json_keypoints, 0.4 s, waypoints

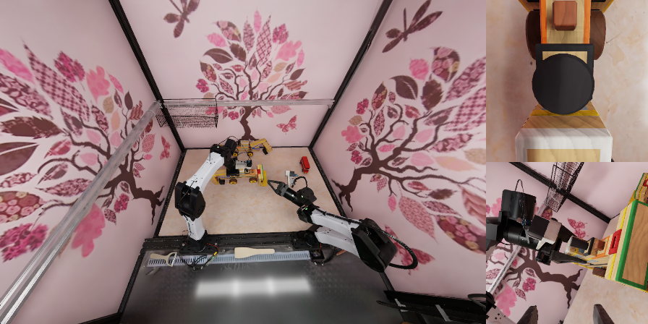R 244 -85 233, 58 80 12, 46 -21 -86, 42. L 343 91 198, 15 -36 -92, -99 0 -16, 31. Camera -140 80 871, 64 -3 -77, -4 -100 0
{"right": {"points": [174.3, -181.3, 219.1, 230.1, -78.5, 259.8, 258.7, -91.4, 206.5]}, "left": {"points": [324.1, 133.9, 308.3, 317.3, 91.3, 193.5, 367.7, 91.3, 201.9]}}

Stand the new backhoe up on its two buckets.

{"right": {"points": [175.3, -183.5, 202.3, 233.7, -78.1, 231.4, 257.0, -94.0, 176.2]}, "left": {"points": [326.1, 120.5, 310.6, 342.5, 86.9, 196.1, 359.7, 97.0, 197.3]}}
